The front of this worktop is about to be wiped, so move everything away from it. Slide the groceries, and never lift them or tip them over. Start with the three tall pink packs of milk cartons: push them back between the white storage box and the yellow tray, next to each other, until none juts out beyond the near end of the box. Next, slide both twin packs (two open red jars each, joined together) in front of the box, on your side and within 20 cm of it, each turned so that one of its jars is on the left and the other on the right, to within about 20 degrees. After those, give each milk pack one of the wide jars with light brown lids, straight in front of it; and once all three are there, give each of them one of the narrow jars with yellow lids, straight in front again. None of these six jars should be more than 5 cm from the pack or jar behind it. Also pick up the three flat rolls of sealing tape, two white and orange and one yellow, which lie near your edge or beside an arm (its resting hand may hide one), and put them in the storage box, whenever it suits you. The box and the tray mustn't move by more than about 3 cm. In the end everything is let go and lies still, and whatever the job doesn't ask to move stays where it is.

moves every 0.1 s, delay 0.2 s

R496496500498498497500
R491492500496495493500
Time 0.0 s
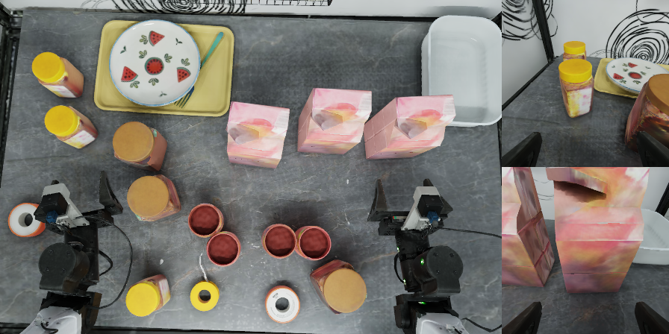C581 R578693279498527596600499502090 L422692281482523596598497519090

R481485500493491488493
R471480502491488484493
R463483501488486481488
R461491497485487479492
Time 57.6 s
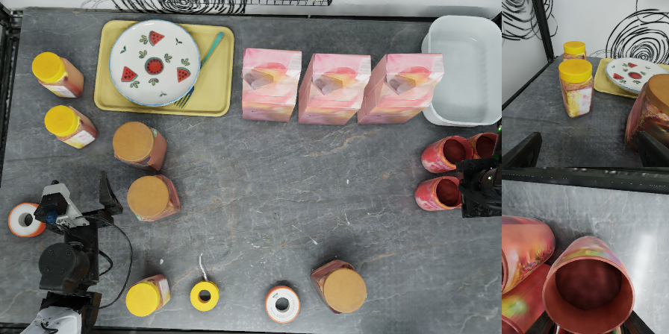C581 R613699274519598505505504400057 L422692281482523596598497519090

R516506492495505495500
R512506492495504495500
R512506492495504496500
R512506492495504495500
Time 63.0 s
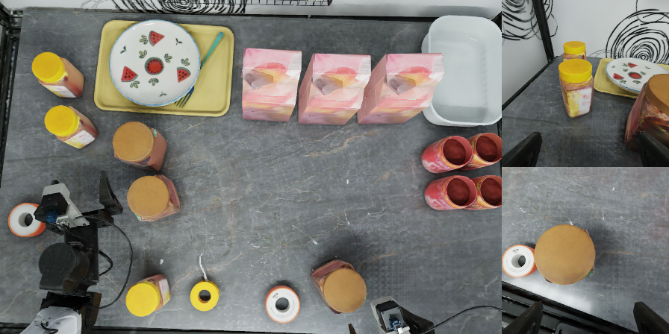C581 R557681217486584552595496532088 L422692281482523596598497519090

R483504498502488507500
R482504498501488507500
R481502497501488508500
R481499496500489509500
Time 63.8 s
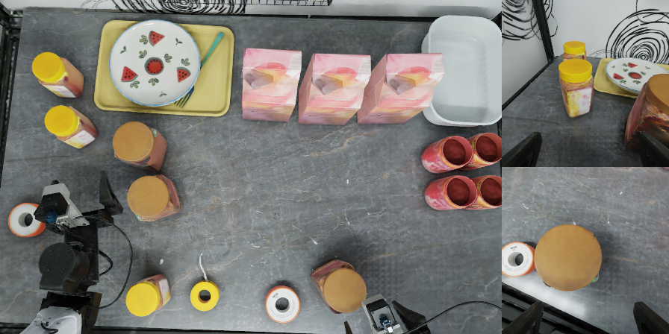C581 R556684218483583554592493539088 L422692281482523596598497519090

R486497495499494508500
R490499496499495505500
R493500497499497503500
R497500498
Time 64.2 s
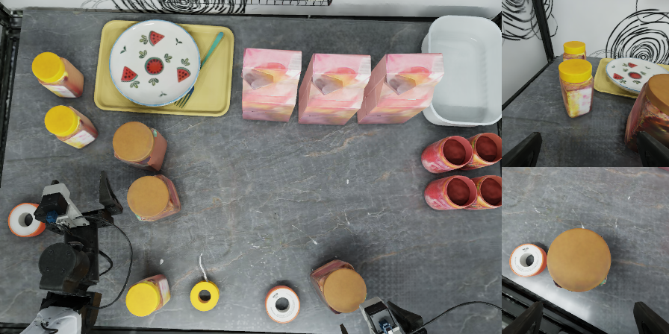C581 R554683218477581553591498542088 L422692281482523596598497519090

hold
hold
hold
hold
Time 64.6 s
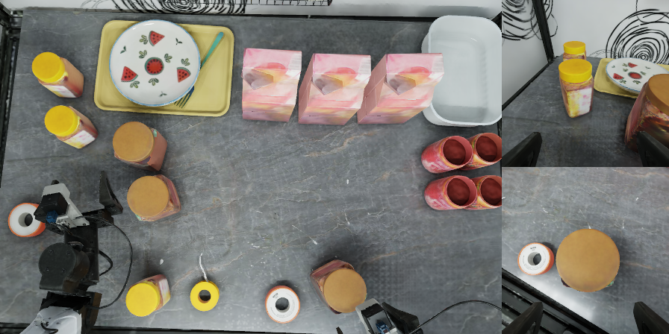C581 R552683217473581552589501545088 L422692281482523596598497519090

R498509505
R495518510
R492528514
R489531517
R486531518
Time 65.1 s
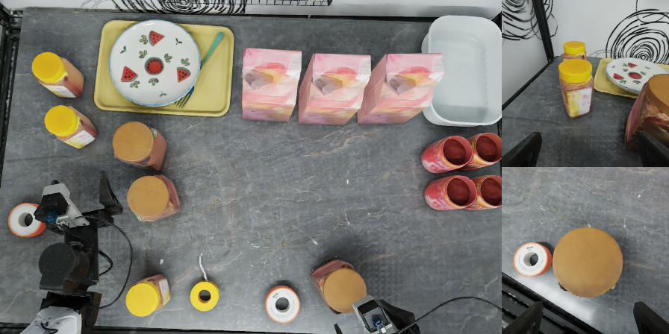C581 R552687218474582551590500544088 L422692281482523596598497519090

R485530518502498502500
R486523516502498503500
R487517514503498503500
R489512512503498504500
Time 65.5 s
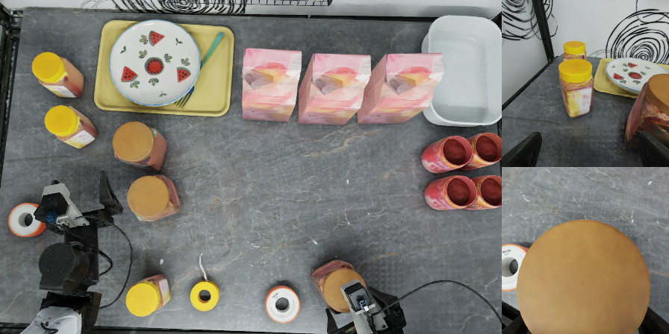C581 R551699222477583550590499544088 L422692281482523596598497519090

R491511510503499503500
R494506507502500502495
R495502505501500502495
R496499504501500502495
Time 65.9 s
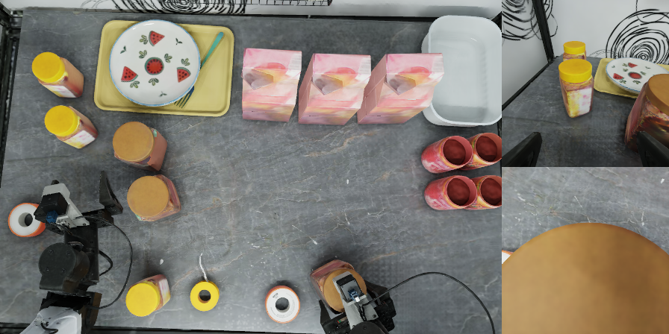C581 R549705225475582551589500545087 L422692281482523596598497519090

R498499503500500501495
R500501502500500500495
R500501501500500500495
R500501500500500500495
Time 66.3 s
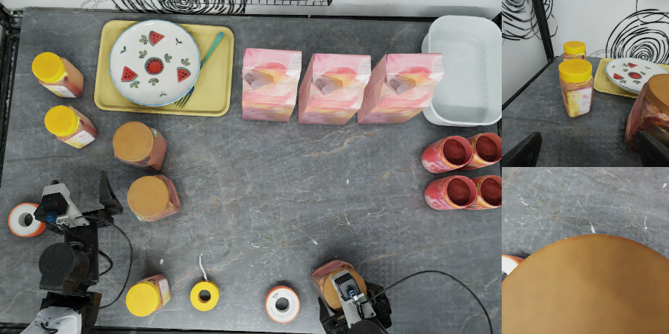C581 R548705226473581552589501545080 L422692281482523596598497519090

R500501500499500500495
R500501500499500500495
R500500500500500500495
R500499500500500500495
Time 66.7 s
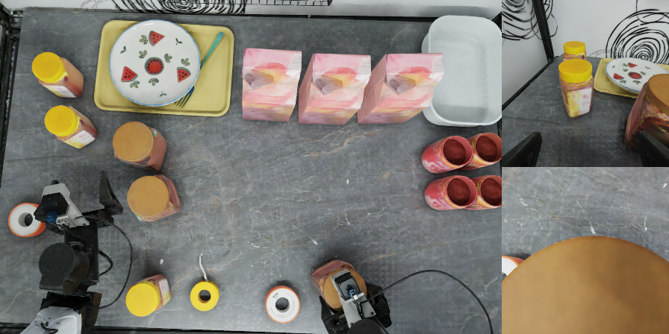C581 R548705226473581552589501545074 L422692281482523596598497519090

R500499500500500500495
R500499500500500500495
R499499500500500500508
R503499509
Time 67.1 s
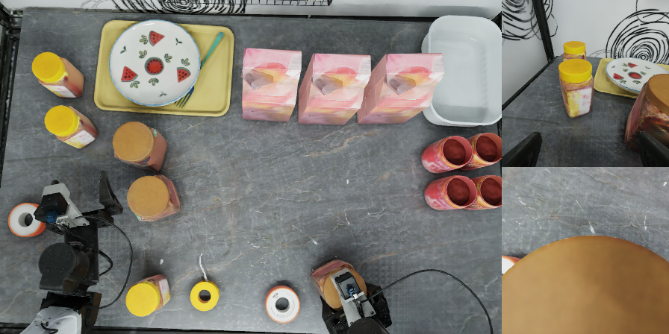C581 R548705226473581552589501545072 L422692281482523596598497519090

R506499518500502500500
R511499531501503500500
R513498538501503499500
R509497528
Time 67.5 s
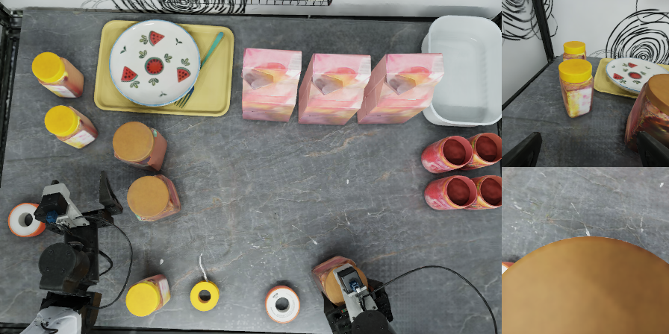C581 R549705229473581552590502543072 L422692281482523596598497519090

R508497529501499498500
R510497532502499498500
R508497527
R511497532502501498500
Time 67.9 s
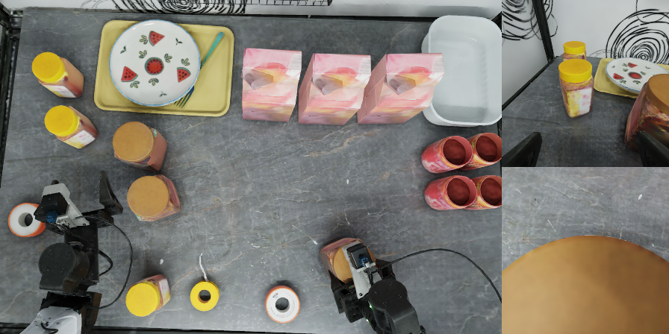C581 R553705238476581553592502539072 L422692281482523596598497519090

R512498534501502498500
R511497528
R512497533501503498500
R514499533501503498500
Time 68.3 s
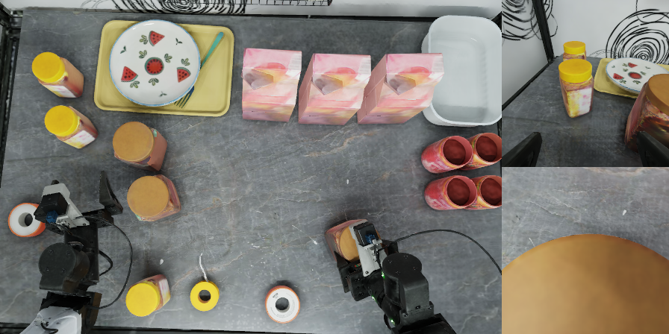C581 R556705249477581553593502537072 L422692281482523596598497519090

R513499527501503498500
R514497533502504498500
R516499533500504498500
R514499528500504498500
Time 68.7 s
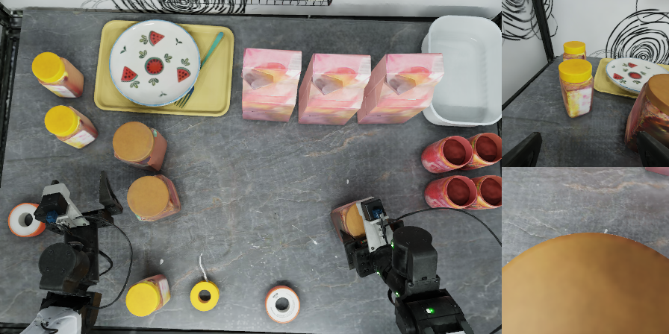C581 R560705258478581554594502535072 L422692281482523596598497519090

R516499532500505498500
R516499534500505498500
R514499529500504498500
R516499533500505498500
